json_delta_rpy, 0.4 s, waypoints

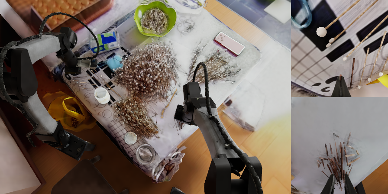R 324 -135 29, 5 4 -100, 14 -99 -3, 19. L 322 435 21, -1 0 -100, -86 -50 1, 1. Camera 95 -54 786, 31 15 -94, 43 -90 0

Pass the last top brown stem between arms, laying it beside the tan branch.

{"right": {"position": {"x": -7.9, "y": -8.0, "z": -15.3}, "rotation": {"roll": -1.8, "pitch": 3.3, "yaw": -0.1}}, "left": {"position": {"x": 0.0, "y": -0.1, "z": 0.0}, "rotation": {"roll": -0.1, "pitch": 0.0, "yaw": 0.0}, "grip": 0.00}}
